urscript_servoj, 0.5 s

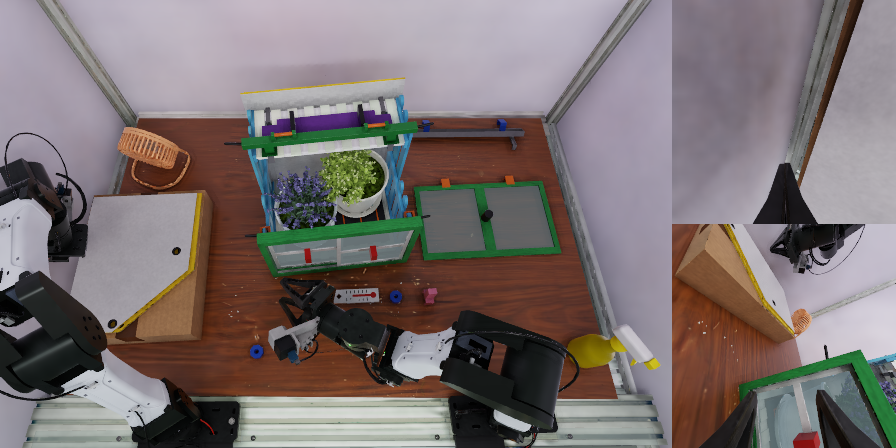R joints 65 107 35 66 9 -62, 219 108 121, 55 82 -13, 44 -16 89, 51. L joints 32 107 88 -60 -23 25, 303 566 121, -6 43 -90, 13 -89 -44, 0. Camera 9 11 875, 42 0 -91, -2 -100 -1
servoj([1.1275, 1.8742, 0.6030, 1.1464, 0.1594, -1.0791]) # right
rq_move(114) # right
servoj([0.5590, 1.8633, 1.5329, -1.0386, -0.4023, 0.4427]) # left
rq_move(255) # left

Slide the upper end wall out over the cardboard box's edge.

servoj([1.0730, 2.1504, 0.8363, 1.3148, -0.1850, -1.4610]) # right
rq_move(111) # right
